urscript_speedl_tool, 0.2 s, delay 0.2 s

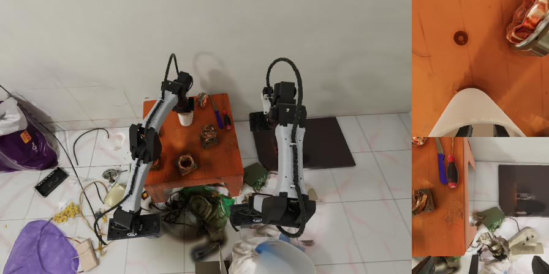R 205 683 436, -4 88 47, 100 0 9, 93. L -110 868 628, 11 96 28, 99 -10 -2, 22. Camera 945, -2 88 48, 100 2 0

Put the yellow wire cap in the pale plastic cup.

speedl(in_tool([0.000, 0.000, 0.000, 0.00, 0.00, 0.00]), a=5) # right
rq_move(0) # right
speedl(in_tool([0.028, 0.021, -0.188, -0.10, 0.35, -0.03]), a=5) # left
rq_move(202) # left
